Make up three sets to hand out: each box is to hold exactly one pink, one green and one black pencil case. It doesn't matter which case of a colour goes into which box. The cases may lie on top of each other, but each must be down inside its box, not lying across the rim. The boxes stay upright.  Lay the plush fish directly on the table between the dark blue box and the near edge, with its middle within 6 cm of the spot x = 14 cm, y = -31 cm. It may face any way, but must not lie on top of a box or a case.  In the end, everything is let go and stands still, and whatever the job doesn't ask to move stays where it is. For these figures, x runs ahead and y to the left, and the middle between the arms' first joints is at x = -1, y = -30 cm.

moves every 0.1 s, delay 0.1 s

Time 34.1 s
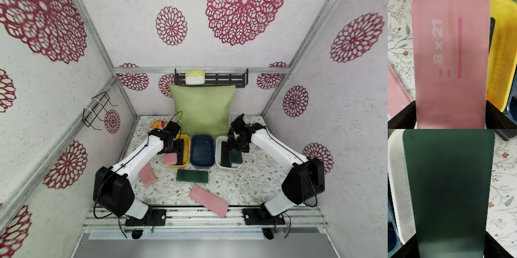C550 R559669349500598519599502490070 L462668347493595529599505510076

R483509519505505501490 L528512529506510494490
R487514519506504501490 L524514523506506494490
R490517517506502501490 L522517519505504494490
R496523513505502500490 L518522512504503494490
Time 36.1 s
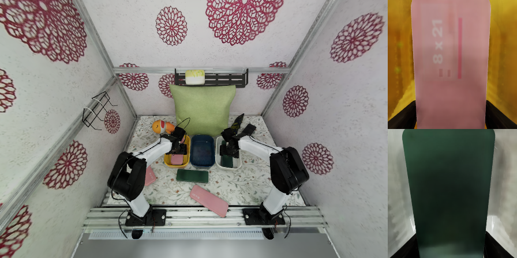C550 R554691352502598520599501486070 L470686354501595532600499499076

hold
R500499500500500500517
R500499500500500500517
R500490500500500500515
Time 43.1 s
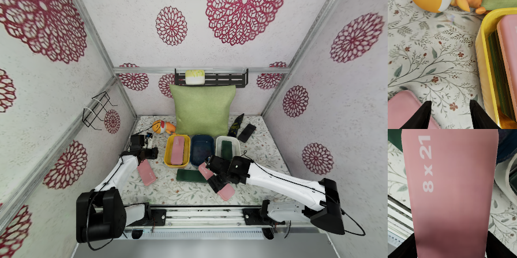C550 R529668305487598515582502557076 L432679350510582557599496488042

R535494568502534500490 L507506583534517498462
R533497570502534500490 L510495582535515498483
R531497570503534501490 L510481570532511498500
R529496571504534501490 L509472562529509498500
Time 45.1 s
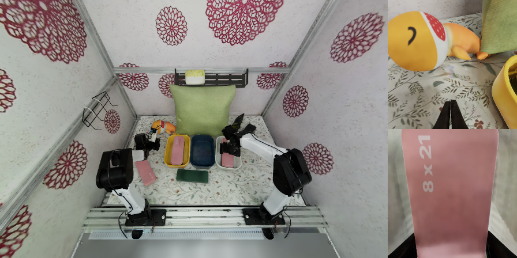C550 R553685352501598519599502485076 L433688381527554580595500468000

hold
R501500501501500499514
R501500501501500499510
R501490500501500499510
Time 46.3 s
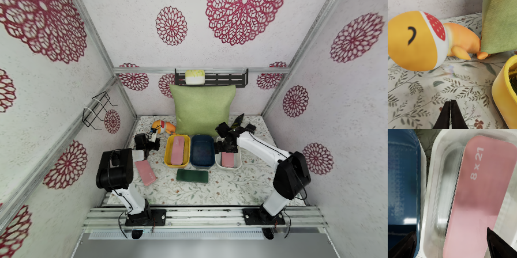C550 R541675349500597524599497511085 L433688381527554580595500468000

R425486483511460498500
R422489487512460498500
R421494486511459497500
R428498487510462497500
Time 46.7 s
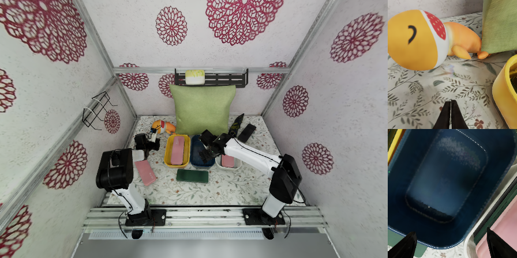C550 R517673341492595530585491552085 L433688381527554580595500469000

R434499489510465498500
R452501494508473499500
R465504497507479500500
R479501500505487501500
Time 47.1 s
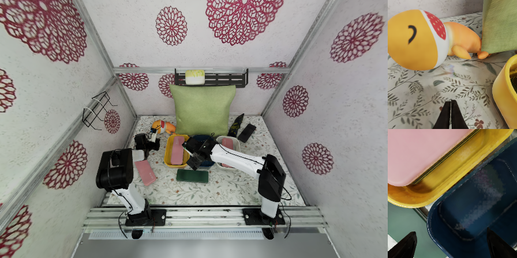C550 R499676336485593533562483577085 L433688381526554580595500469000

R486497502504493502500
R490497500502496502500
R492498499501497502500
R493498498
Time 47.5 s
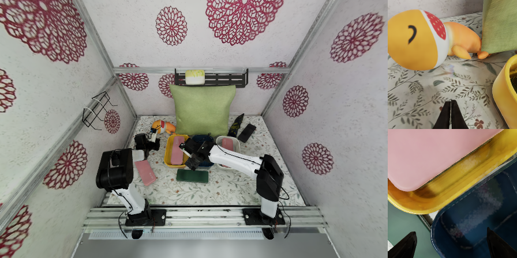C550 R497676337482592535556481580085 L433688381526554580595500469000

R493498498
R494499497
R496499497
R497499499
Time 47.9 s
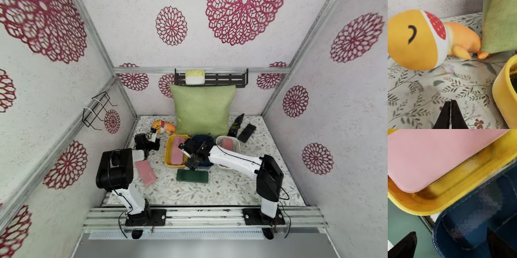C550 R496676337481592535555480581085 L433688381526554580595500469000

hold
hold
hold
hold
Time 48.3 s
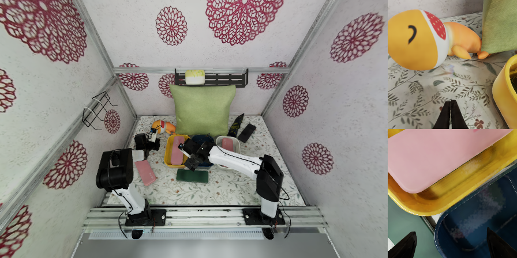C550 R495676336481592535555481581085 L433688381526554580595500469000

hold
R502503503498501503500 L502502505
R504505506496501505500 L503505511500501500500
R505515506496501504500 L504508517
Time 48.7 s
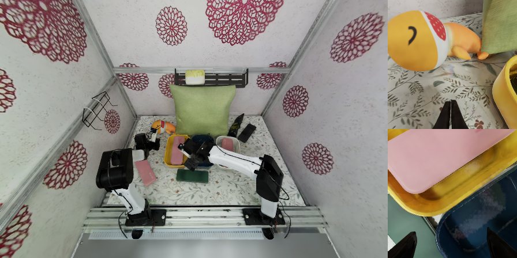C550 R495676336479592534555483582085 L434688381527554580595500468000

R508525507497501502500 L505512518500502500500
R507529506 L505512517
R505531506 L504510516
R505527506 L503507519
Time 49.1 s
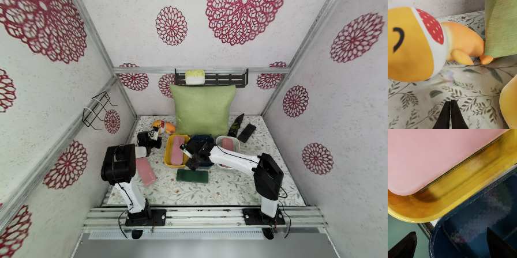C550 R496682338477592531556486582085 L435692387528555578594499467000

R505522506500500500500 L503505522
R504518506 L501503527
R504517505 L500502530
R507519503 L495502530501501500500
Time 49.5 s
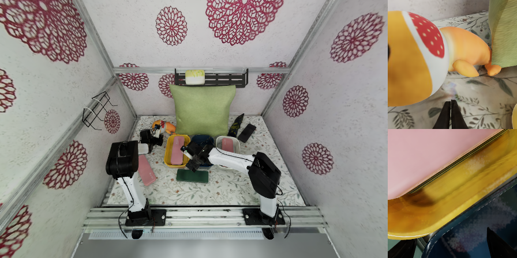C550 R496688339477592531555486582085 L436693394529554579594500466000

R509521502499501498500 L490504528499503500500
R508516502 L485507523498506500500
R506511502 L481509518497509500500
R506506495 L478510513497510501500
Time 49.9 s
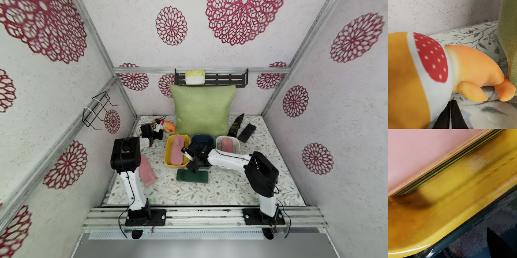C550 R497693339477592531555486582085 L434691406531552580593501464000

R506505489 L480511509497511501500
R506505482 L491511502497509500500
R504501479 L499511497497508500500
R501497476 L501509487496502498500
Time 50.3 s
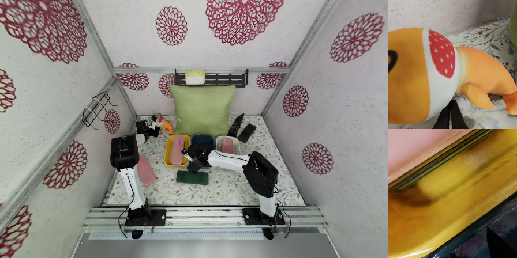C550 R498695338478593530555486582085 L427691411534552578591502459000

R501492478 L498504483496497497500
R504492485 L498495474495486493540
R505492492 L497481469494476490540
R506483500 L506458481496465488540
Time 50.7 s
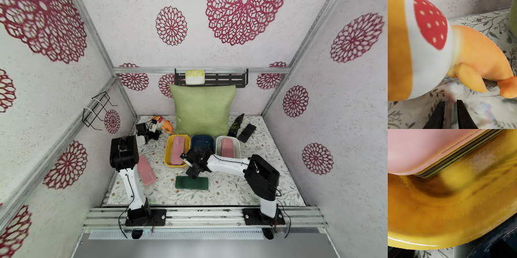C550 R496696331478593529554487583085 L428696404532559574593494464026

R505475503 L516443496498458487540
R504456501500500500500 L526445505497453486540
R501438499500497501500 L526459504492450483521
R500433492498488500500 L517473505489450483505
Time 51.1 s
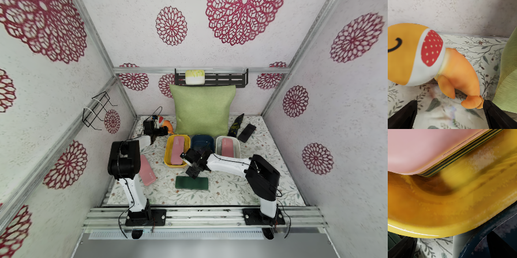C550 R496692331479594528554487583085 L439681403513559580598482498083

R504438485496481497500 L508478505489451485500
R511465468492474494500 L498493502490459489500
R515488454490469491500 L490514498488466492500
R518505443489466490500 L485530491487477496500
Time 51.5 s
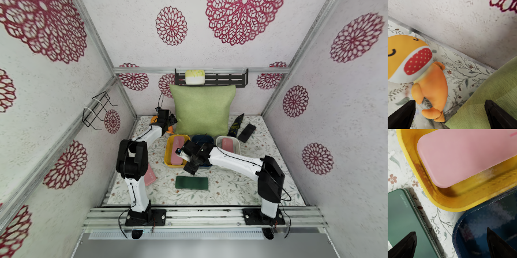C550 R493676328474594522538489592085 L449667409492561579588468534085

R515512438489463491500 L485529489489485499500
R513510445490468493500 L488519490493491501500
R510505457492474495500 L491509495497494502500
R509498474495484498500 L492506497498496502500
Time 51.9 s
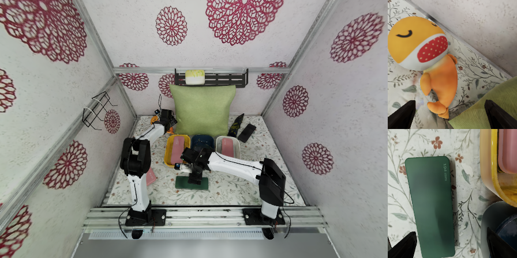C550 R495682313479598505506496600085 L447673407484568571581468549085

R509496484497491499500 L493506498498497502500
R510496489498495499500 L494506499498498502500
R509495491498497499500 L497505499
R509494491 L498503500
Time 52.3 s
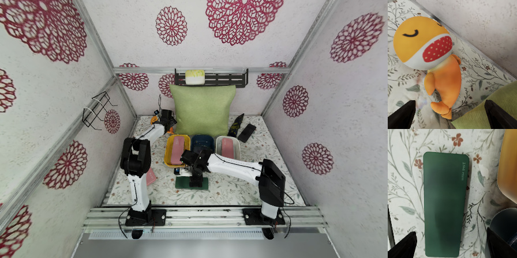C550 R495682310480598501497498600085 L445674406481569570580470551085

R509493492
R507494493
R504495495
R502498498
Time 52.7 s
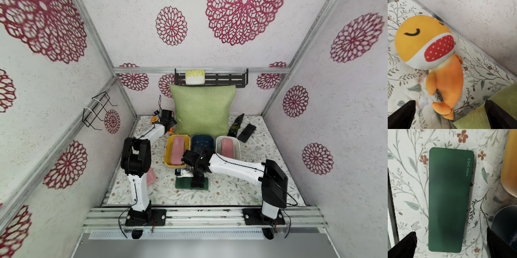C550 R497681308480598499495500600085 L445674406480569569580471552085

R501501499
hold
hold
hold
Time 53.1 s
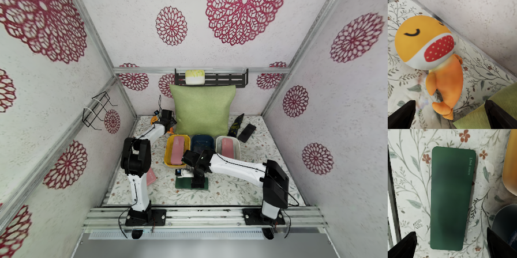C550 R497681308480598499495500600085 L445674406480569569580471552085

R498507498500505500500
R495514497500510500500
R494524497500510501500
R492531500501509502500
R492533505502507502500
